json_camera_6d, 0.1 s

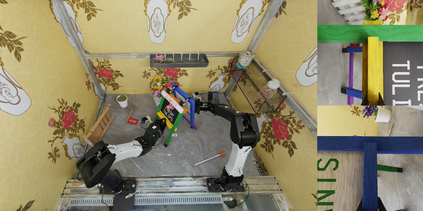R 188 9 900, -97 2 23, 20 52 83, 14. L 33 94 835, 41 -52 75, 23 -74 -63, 10. Camera 889, -1 -65 -76
{"right": {"position": [0.188, 0.009, 0.900], "rotation": [0.107, -0.851, 0.514, 0.203, 0.525, 0.827], "gripper": 0.014}, "left": {"position": [0.033, 0.094, 0.835], "rotation": [-0.884, -0.430, 0.187, 0.226, -0.740, -0.634], "gripper": 0.010}}

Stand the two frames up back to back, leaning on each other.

{"right": {"position": [0.184, 0.013, 0.900], "rotation": [0.104, -0.860, 0.500, 0.230, 0.510, 0.829], "gripper": 0.000}, "left": {"position": [0.033, 0.094, 0.835], "rotation": [-0.884, -0.430, 0.187, 0.226, -0.740, -0.634], "gripper": 0.000}}
